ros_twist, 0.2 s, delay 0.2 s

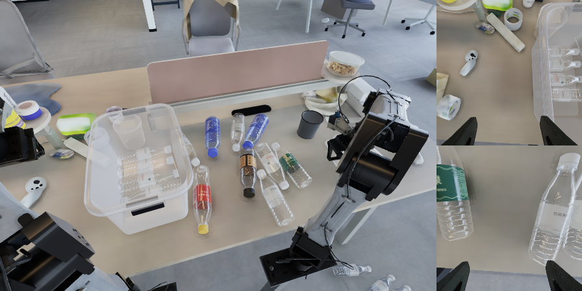R 241 -485 141, 17 2 -99, 8 -100 -1, 85. L 305 387 339, 54 3 -84, 6 -100 0, 70. Camera -115 45 719, 65 -18 -74, -26 -97 0

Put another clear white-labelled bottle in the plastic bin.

right_twist: {linear: {x: -0.006, y: -0.096, z: -0.051}, angular: {x: 0.01, y: 0.03, z: -0.22}}
right_gripper: {position: 0.086}
left_twist: {linear: {x: 0.000, y: 0.000, z: 0.000}, angular: {x: 0.00, y: 0.00, z: 0.00}}
left_gripper: {position: 0.070}
